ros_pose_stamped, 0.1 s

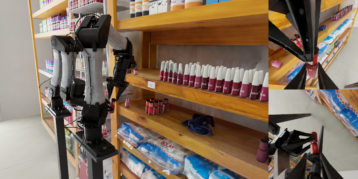R 185 -70 127, -23 15 -96, 62 -74 -26, 36. L 182 -50 72, 79 -57 -24, -62 -72 -31, 28. Camera -273 -844 379, 59 78 -23, 80 -60 0
right_pose: {position: {x: 0.1848, y: -0.0704, z: 0.1268}, orientation: {x: -0.928, y: -0.345, z: 0.081, w: 0.112}}
right_gripper: {position: 0.0357}
left_pose: {position: {x: 0.1816, y: -0.0503, z: 0.0724}, orientation: {x: 0.699, y: -0.362, z: 0.610, w: 0.093}}
left_gripper: {position: 0.0276}

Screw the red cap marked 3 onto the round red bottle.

right_pose: {position: {x: 0.1842, y: -0.0693, z: 0.1178}, orientation: {x: -0.928, y: -0.345, z: 0.081, w: 0.112}}
right_gripper: {position: 0.0369}
left_pose: {position: {x: 0.1816, y: -0.0505, z: 0.0725}, orientation: {x: 0.699, y: -0.362, z: 0.610, w: 0.092}}
left_gripper: {position: 0.0150}
